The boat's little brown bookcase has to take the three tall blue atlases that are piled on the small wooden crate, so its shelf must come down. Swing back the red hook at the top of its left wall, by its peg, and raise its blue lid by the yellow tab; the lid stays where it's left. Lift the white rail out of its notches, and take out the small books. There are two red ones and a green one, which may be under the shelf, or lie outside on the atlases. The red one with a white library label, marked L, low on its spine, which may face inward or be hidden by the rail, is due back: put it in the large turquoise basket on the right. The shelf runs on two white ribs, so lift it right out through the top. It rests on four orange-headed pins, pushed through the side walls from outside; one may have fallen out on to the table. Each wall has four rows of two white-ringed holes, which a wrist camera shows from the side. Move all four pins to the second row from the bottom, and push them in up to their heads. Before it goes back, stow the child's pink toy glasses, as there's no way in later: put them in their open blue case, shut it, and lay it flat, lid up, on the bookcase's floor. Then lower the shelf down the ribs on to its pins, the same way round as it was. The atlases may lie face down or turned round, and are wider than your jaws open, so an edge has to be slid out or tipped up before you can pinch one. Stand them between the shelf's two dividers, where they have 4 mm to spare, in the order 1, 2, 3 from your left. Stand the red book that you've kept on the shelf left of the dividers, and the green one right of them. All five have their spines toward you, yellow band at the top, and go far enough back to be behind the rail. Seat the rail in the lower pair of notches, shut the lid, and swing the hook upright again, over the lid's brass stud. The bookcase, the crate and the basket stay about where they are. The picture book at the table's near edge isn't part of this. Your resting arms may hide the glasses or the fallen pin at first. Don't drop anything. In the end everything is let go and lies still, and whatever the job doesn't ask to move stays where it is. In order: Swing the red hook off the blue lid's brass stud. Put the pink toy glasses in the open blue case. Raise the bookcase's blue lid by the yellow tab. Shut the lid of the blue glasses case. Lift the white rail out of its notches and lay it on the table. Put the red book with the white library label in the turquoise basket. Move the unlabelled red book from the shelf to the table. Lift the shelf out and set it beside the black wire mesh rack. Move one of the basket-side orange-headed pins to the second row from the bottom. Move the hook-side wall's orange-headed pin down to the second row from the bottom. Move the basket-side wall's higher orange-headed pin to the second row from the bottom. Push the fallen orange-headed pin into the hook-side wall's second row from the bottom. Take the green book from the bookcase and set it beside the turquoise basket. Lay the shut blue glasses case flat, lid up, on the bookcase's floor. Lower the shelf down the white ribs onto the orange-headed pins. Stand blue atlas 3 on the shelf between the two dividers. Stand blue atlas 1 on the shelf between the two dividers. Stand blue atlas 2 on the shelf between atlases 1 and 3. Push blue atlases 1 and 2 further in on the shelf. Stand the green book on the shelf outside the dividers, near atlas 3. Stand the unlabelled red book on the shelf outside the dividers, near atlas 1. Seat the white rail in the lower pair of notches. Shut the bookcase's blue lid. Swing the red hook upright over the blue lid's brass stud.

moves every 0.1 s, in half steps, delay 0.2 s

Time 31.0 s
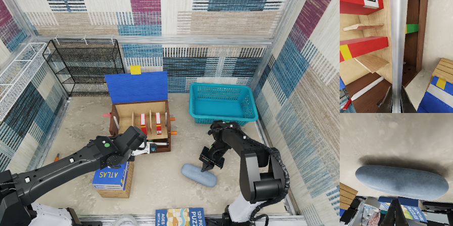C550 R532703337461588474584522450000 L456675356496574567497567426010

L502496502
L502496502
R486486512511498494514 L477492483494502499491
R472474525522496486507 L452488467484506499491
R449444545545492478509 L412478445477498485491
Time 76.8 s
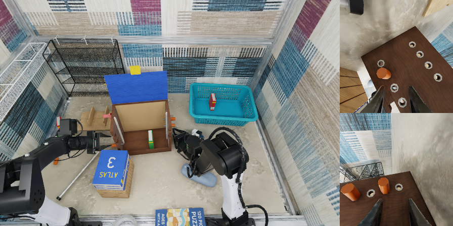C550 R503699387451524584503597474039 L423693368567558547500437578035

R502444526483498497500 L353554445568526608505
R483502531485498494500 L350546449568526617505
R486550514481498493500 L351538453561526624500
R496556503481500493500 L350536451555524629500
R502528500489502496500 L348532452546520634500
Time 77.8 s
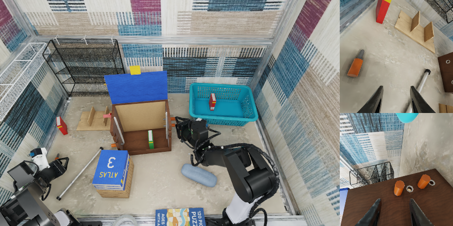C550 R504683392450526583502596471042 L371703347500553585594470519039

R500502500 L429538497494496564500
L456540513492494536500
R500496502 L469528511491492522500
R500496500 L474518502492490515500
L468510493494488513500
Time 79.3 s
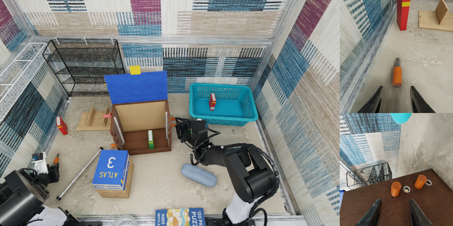C550 R504684392451528582503595469042 L361711347483553583598501519039

L504502499
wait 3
R491502520502496502500 L494504523504502501500
R482506539502494502500 L485510545507504505500
R475510549502494502500 L486522551505504503500
R473518547 L484514553505502503500
R482518525 L486504537
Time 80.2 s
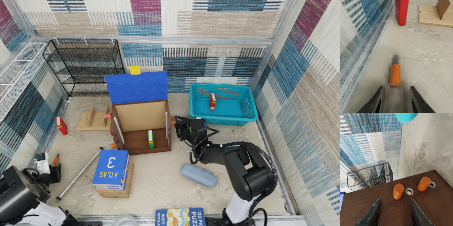C550 R502683396450527582502595470042 L361716350486554583599500517039

R490512516 L491502518
R495508509 L495504505
R495506507 L494504503
R495506507502498500460 L496504503
R495506507502498500460 L496504503
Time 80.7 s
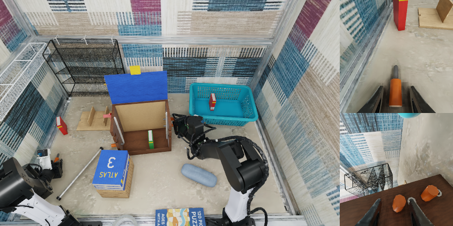C550 R501685398450528582502595469042 L360716355485552584599502516040

R497506507500498500481 L496504503
R497502507502498500483 L496504501
R497502505502498500483 L498504500
R499502504500498500484 L502504498
R499500504 L502504498
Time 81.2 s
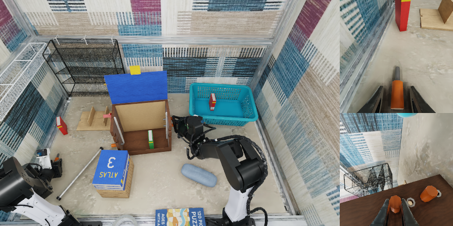C550 R500686399449527582502595470017 L359716355484552584598501517040

R499502504 L502504498
R496502503 L502504498498500498460
R496500503 L502504498498500498460
L506504497498502498482
L506504497498502498485
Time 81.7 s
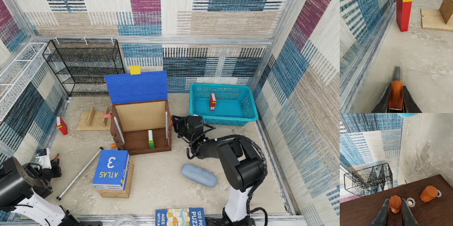C550 R500686399449527581502595470017 L359716355484552584598502518015

L506504497498502498485
L506504497498502498485
R521506494499506494490 L506504497
R542510487498512488490 L506504497
R549508488498506490490 L506504497
R549504488501500492490 L506504497
R553506491499500494490 L523488494493510495490
R550506494497502494490 L541472493487520492490
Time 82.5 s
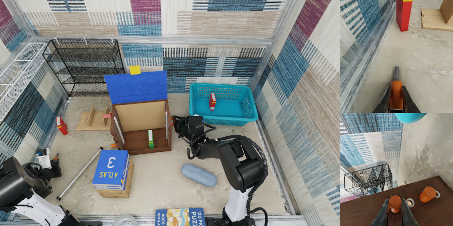C550 R504686399450527582503596471017 L359716355484552584598501518015

R535506492497502494490 L579464511487554494490
R527506490497504494490 L601456538492584501490
R516510471502502500490 L620464555498606500490
R509514454505502505490 L635470557500614498490
R509522434507502505490 L641472554505618493490
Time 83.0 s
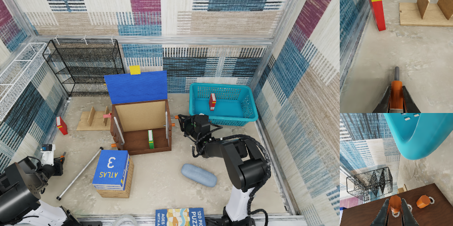C550 R508686400451527583504596471017 L372711359512561579599498486015

R512516427511504506490 L642468550508618489490
R511524421509504505490 L640456548518616485490
R515532419507504503490 L640448548523614480490
R514522437505506503490 L638448549528606473490
R509516454502506502490 L634448549529600469490
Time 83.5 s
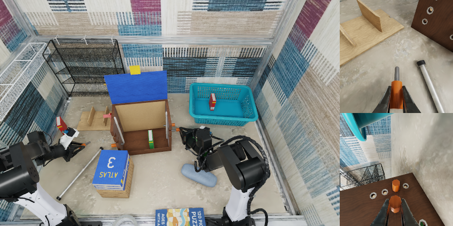C550 R510698385450529581505595469017 L396706373564559549563495422015

R506502477503506504490 L614460550531582467490
R508502487500506502490 L595470549529564467490
R511504490498506500490 L570480533520538472490
R510508488498506500490 L553486524513520480490
R510510488496506501490 L530484511508508485490
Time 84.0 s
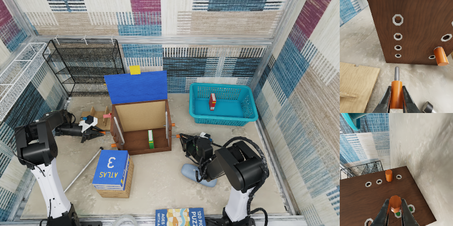C550 R510698381450527582504596471017 L418703387589544513511506401015

R510510488 L514486514508502487490
R509510490 L506490511506498489490
R505502495 L504494510504496489490
L504494510502496489490
R500496498 L504494510502496489490
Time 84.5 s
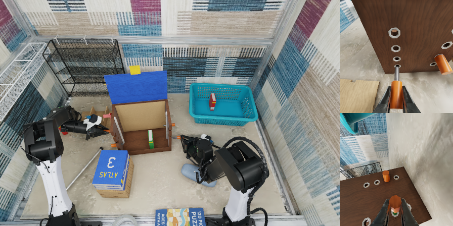C550 R511700380452528583503595469017 L420702388590543511508507401015

R500496500 L503496508503496491490
R500494500 L501500506503498493490
R500494500 L501502504
R498494500 L500504502
R500496500
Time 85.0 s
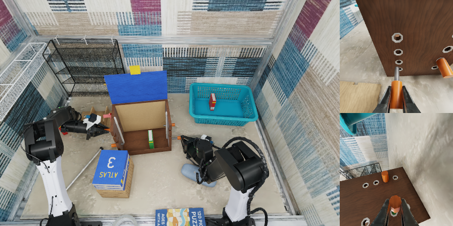C550 R511700380452529583503595469017 L421700388592538513510508401015

hold
hold
hold
R491498497500494502490 L507492495500498498490
R485496492500492502490 L516482489501496494490
R482492499502494502490 L520482489501498494490
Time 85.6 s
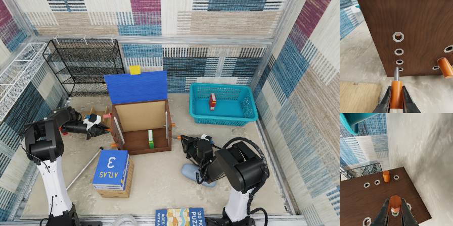C550 R511700380452528583503595469017 L421702388592537513511508401015

R481488507504500501490 L522470496
R487494504 L515462508508500501490
R492498501502500502490 L508464509508500501490
R494500501 L503468508506500501490
R494500501 L501468506506500501490
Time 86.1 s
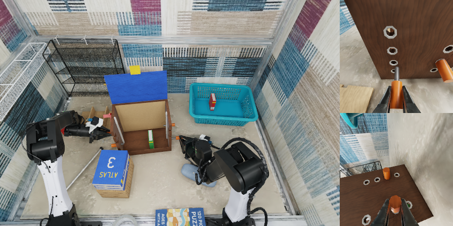C550 R509699379451528583503595470017 L424704386593535512511505401015

R494500501 L501468506506500501490
R494500501 L501468506506500501490
R494500501 L501468506
R494500501 L501468506
R494500501 L501470506
R496500501 L501472504
R496500501 L500480502
L502492500
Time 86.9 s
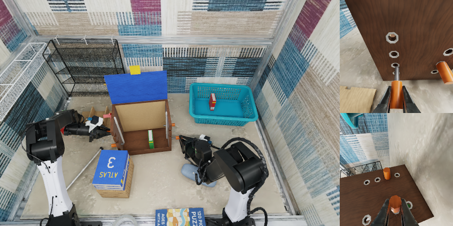C550 R509699379451527583502596470017 L424700387593535513511509401015

hold
L502504498
L500504498
L500504498
L500504500
L500504500
L500504500
L500504500
L500504500
L500504500
L500504500
L500504500
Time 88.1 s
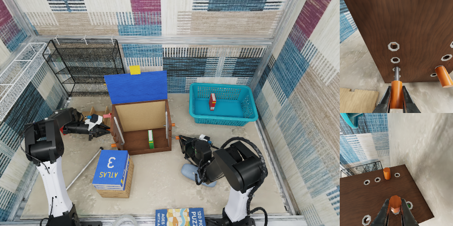C550 R509699379451527583502596471017 L424699387593535513511508401015

L500504498
L500504500
L500504500
L486516502499494508490
L474526504499488516490
L490518502498492512490
L509498505504498510490
L508490509507502507490
L503494506505502505490
L501496504505502505490
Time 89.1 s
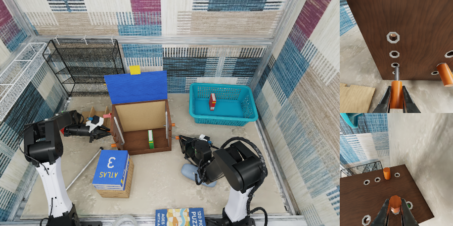C550 R509699379451527583502596471017 L425702387592537515514506401015

L501496504505502505490
L501496504505502505490
L501496504505502505490
L501496504505502505490
L501496504
L501496504
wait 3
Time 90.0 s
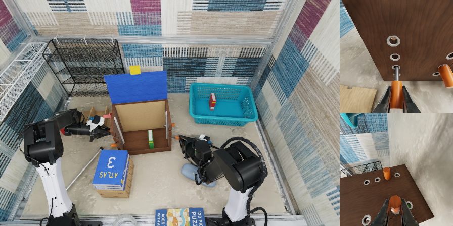C550 R509699379451527583502596471017 L425701387591539515513508401015

L496500501
L496500501
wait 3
L484496503499496496490
L470494505499494492490
L488492500499496494490
L506494497497496494490
L517504491495500495490
L513508492
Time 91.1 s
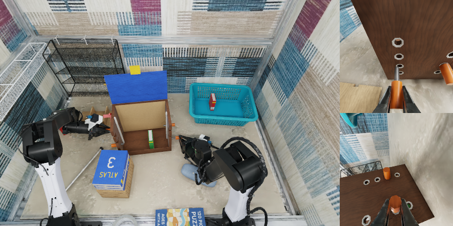C550 R509699379451527583502596470017 L423700388590539517514509401015

L510506496
L505506495
L505506495
L505506495
L505506495
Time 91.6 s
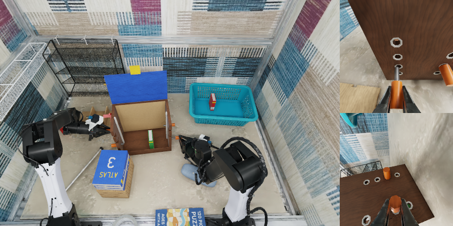C550 R509699379451527583502595470017 L424700388590539516514509401015

L505506495
L505504495
L506502497
L504500499
L504498499
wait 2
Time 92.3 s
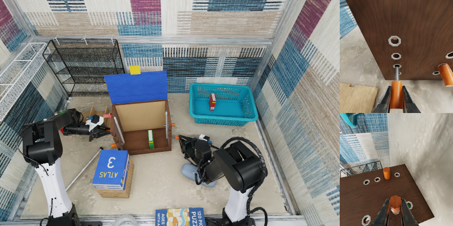C550 R509699379451527583502595470017 L424701388591539516514508401015

hold
hold
hold
hold
R497500496
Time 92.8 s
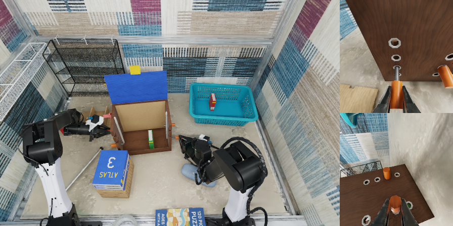C550 R509699379451527583502595470017 L424701387591538516514508401015

R493498495498502500490
R489500494
R485500492
R485500492
R481500495
R479500495496496501490
R475500498496494501490
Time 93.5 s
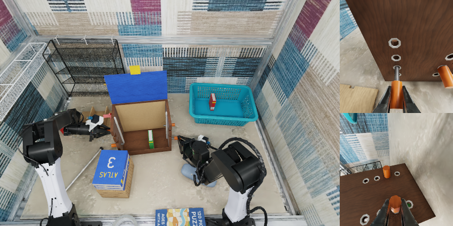C550 R507699378453527584503596471017 L424701387591538516514508401015

R477500498496494503490
R484500499496496503490
R489500498
R490500500
R492500499
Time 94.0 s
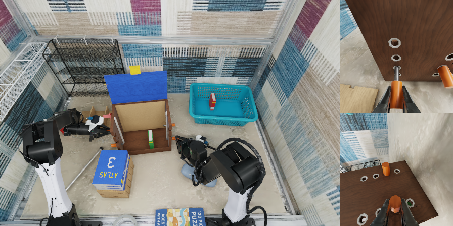C550 R505699378452528583503595470017 L424701387591538516514508401015

R492500499
R494500499
R496500499
hold
hold
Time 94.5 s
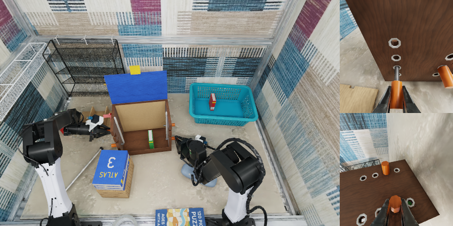C550 R504699378451528583503595469017 L424701387591538516514508401015

hold
L505500503
L509498507
L511496506
L515496508
L522496509
L524492508
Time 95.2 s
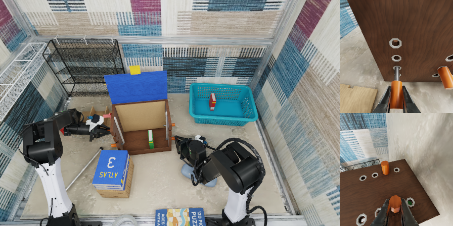C550 R504699378451528582502595469017 L425701388591538516515506401015

L521492507507502503490
L515492506505502505490
L512496502505502505490
L512496502505502507490
L506496501505502507490
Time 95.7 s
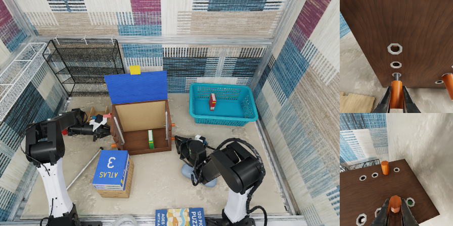C550 R504699378451528582502595469017 L429702388592536515514505401015

L502496502503502508490
L502496502503502508490
L502496502503502508490
L502496502503502508490
L502496500503502508490
L500496500503502508490
L498496500501500506490
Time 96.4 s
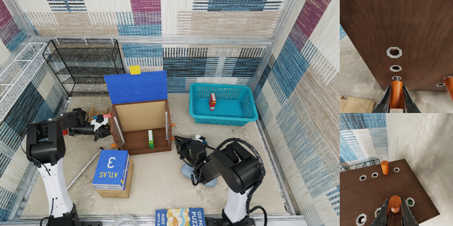C550 R504699378451528582502595469017 L430701388592536515513506401015

hold
hold
hold
hold
hold
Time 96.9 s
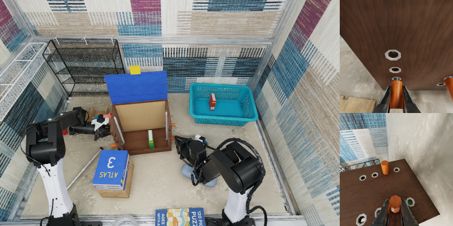C550 R504699378451528582502595469017 L430701388591539514513507401015

R491500497 L508496501
R483500497 L517496503502498498490
R483500497 L517496503
R486500498 L512496502
R488500498 L506496501
R488498498 L506496501
R488498498500498502520 L506496501503502495519
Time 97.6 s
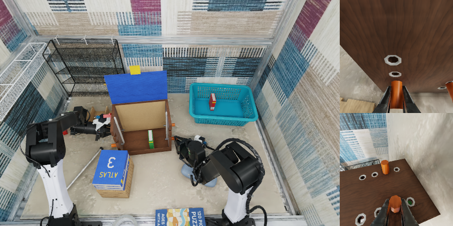C550 R503699378452528583503595469017 L432701388590540515514507401015

R488500498500498502520 L506496501503502495519
R490500500500498502517 L506496501503502495516
R509510505498506498500 L502496502
R515514506497508496500 L498496502
R515514506497508496500 L498498502
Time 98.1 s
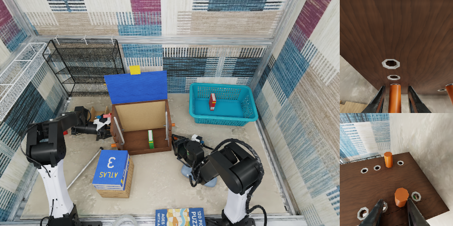C550 R499697377448525581501596471035 L433701388591540514513507401033

R535518478496508487500 L477492498
R555518453494510479500 L456488493
R567520424501510445500 L454484493
R569514412510510413500 L457486495
R527500429519502392500 L478502491494500499500
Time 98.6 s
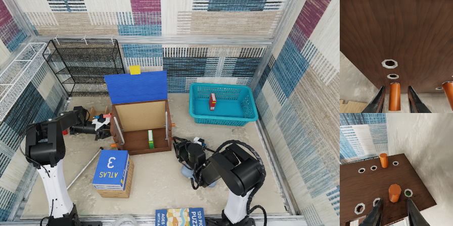C550 R505698370453530583511595472035 L428697389591538516513511401033

R498500448521498377500 L492514489490502500500
R476518465515494368500 L497516492490500500500
R466526477510492363500 L497518494492500499500
R463524482510490361500 L495518497492500499500
R461526484507488359500 L495518497492500499500
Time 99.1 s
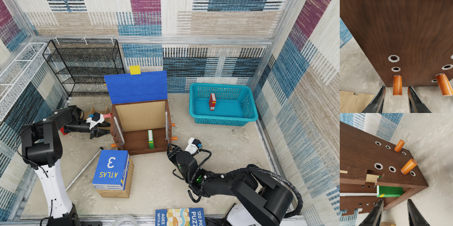C550 R491691361465539585565575492035 L427696388591538516512511401033

R466524489506488365500 L496518499492500499500
R471518497505486371500 L496514499494500499500
R477518506505488392500 L496508501
R480518511505490408500 L496500501
R501528520502496435500
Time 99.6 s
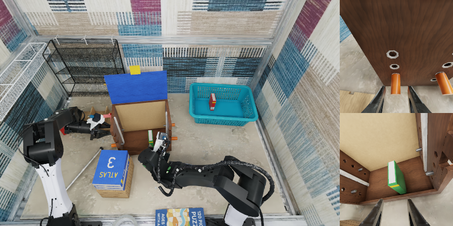C550 R473690361482548586597524507035 L426698387591538514512508401033

R515532528501502457500
R530528520499504472500
R530518511498506478500
R528506508501506484500
R523504504500506486500
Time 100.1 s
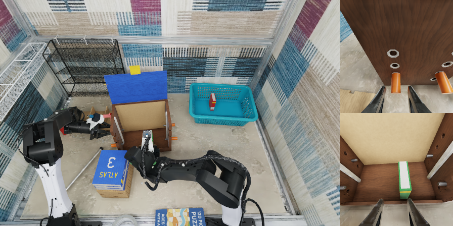C550 R470694364487550586599508511035 L426698387591538514512508401033

R525508504500506486500
R525508502500506486500
R525508502500504486500
R518508501500504488500
R512506500499502492500
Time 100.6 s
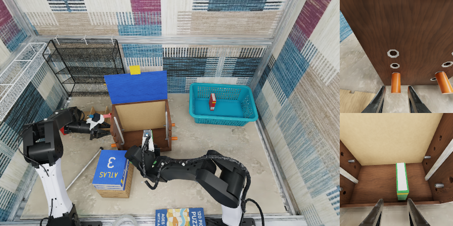C550 R472694365490550586600504509035 L426698387591538514512508401033

R508504499
hold
hold
hold
hold
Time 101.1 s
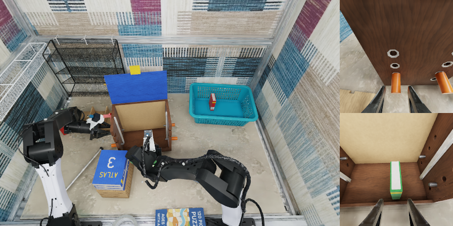C550 R474695365493551586600501508035 L426698387591538514512508401033

R496512513500490500500
R492526526500482500500
R489530542500482502500
R482530550501486506500
R476522540501490508500
R475510532502492510500
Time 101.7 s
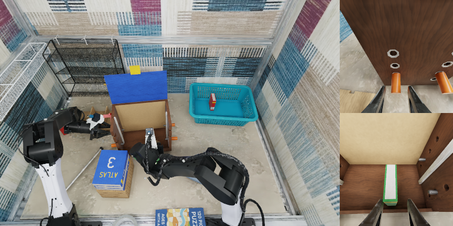C550 R476699371492551585599497511035 L426698387591538514512508401033

R473496521502494510500
R474488512502494512500
R477488506502494512464
R478492504502494510464
R480494501502494510481
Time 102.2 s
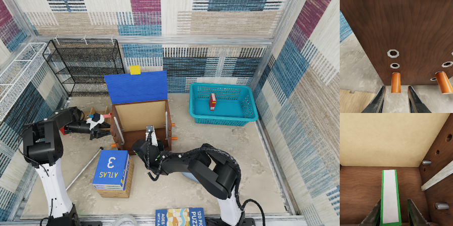C550 R475701375492551585599497511020 L426698387591538514512508401033

R480494501502494510480
R482494501501494508480
R488466498501494506490
R493440497500494502490
R515432467498486498490
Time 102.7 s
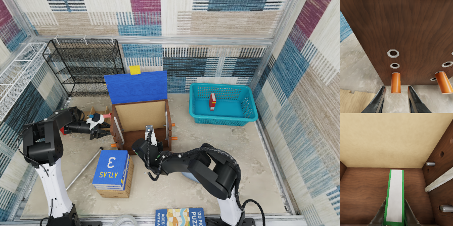C550 R473701375488551585599500514020 L426698387591538514512508401033

R537428439497478494490
R556442420497472494490
R561470417494470491490
R562496423494470487490
R566506431493470485490
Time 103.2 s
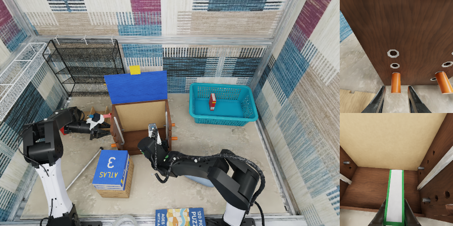C550 R480689367479551583597501524020 L426698387591538514512508401033

R571508438494470487490
R572506444494470489490
R574506456495470493490
R571512462497470492490
R576512484497472494490
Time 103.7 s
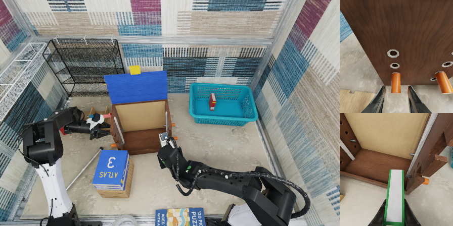C550 R494689356468554578591497541020 L426698387591538514512508401033

R581512501500474498490
R596510531502480502490
R603508548505482503490
R604498568509484507490
R600488579514484510490
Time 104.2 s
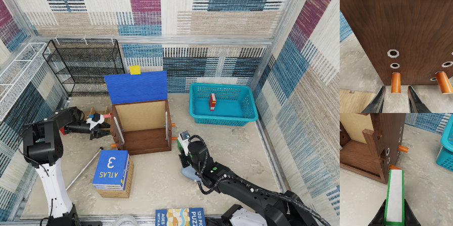C550 R520692363466556576590496543020 L426698387591538514512508401033

R598492581516484510490
R599486583520484509490
R583486576524486508490
R569496566523488506490
R532518533513488504490
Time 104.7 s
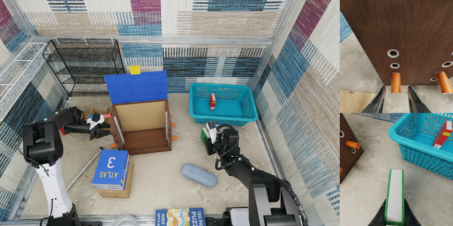C550 R548698379468553578593500538020 L426698387591538514512508401033

R506532509505490503490
R490514500505492503490
R488500498507494503490
R489496494505494503490
R489498492503494504490
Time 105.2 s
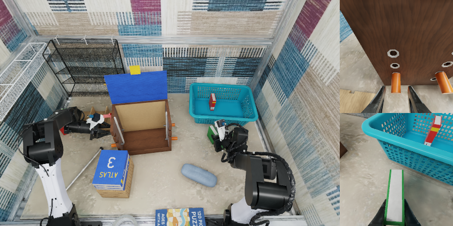C550 R551703383467552579592500539020 L426698387591538514512508401033

R488502490501494504490
R488504490
R490502491
R493500495
R498498498
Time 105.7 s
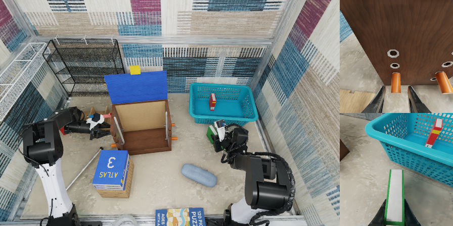C550 R550703382464551578591501541020 L426698387591538514512508401033

hold
hold
hold
hold
R500498500500502498516 L483504509487484508500
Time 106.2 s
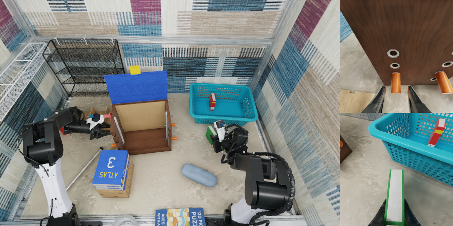C550 R550703382463551578591501542020 L426698387591538515513507401033

R500500500500502500516 L468506515474470516500
R500498500500502500515 L442504528461448525500
L422486541457432533500
R507498470493500497500 L405470554461414537500
R514496439485498496500 L396468559463404536500
R513500405473492486508 L394474556467394534500
